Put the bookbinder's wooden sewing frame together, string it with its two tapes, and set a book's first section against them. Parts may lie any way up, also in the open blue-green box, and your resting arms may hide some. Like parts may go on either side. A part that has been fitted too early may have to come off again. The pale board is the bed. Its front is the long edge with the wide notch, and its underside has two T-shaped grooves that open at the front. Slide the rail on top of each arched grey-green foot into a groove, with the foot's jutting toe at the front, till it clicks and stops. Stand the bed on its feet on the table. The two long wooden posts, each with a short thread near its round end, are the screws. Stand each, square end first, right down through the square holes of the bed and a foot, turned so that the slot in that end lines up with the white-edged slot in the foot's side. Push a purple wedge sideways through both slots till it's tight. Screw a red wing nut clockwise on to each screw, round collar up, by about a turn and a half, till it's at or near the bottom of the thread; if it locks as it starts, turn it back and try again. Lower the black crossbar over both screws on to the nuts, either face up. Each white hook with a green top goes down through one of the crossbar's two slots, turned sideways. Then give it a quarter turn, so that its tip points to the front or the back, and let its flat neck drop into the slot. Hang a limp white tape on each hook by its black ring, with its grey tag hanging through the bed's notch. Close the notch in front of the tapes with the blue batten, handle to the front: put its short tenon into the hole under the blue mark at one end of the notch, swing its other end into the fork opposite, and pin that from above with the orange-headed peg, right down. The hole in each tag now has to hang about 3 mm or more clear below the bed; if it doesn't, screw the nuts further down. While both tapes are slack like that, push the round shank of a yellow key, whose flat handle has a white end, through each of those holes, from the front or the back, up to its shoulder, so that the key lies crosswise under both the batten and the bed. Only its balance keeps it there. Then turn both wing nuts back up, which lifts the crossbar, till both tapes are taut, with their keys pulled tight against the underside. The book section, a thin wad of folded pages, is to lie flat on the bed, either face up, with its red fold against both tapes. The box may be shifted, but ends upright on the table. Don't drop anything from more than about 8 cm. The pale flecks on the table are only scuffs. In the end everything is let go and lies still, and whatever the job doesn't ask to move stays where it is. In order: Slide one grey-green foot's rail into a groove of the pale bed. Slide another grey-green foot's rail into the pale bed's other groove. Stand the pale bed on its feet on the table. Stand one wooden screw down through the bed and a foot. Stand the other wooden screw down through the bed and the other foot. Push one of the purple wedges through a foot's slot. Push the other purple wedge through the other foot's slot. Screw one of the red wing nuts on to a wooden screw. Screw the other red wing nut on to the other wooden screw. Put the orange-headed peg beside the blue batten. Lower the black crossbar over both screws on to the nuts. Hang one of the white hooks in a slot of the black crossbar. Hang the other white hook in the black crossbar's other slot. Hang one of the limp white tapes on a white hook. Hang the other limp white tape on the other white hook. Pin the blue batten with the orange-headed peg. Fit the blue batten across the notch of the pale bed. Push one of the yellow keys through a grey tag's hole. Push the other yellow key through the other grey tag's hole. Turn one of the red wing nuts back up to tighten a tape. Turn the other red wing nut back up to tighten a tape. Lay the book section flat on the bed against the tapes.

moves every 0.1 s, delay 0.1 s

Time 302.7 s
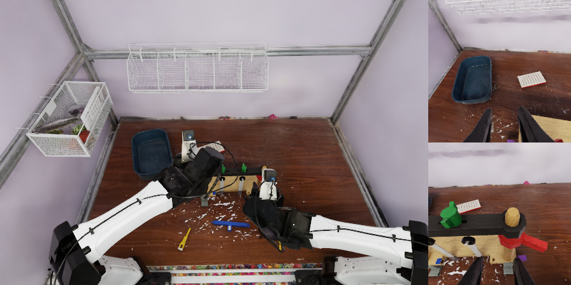C551 R543671347500539592600506497032 L482653361481544588598508517032

R540528484478501505500 L510527462501502496500
R535533485474502506500 L508530468500502498500
R530536485473503506500 L505529473499501499500
R524537485472503507500 L505532480498501501500
R519537484472504508500 L507537483496501503500
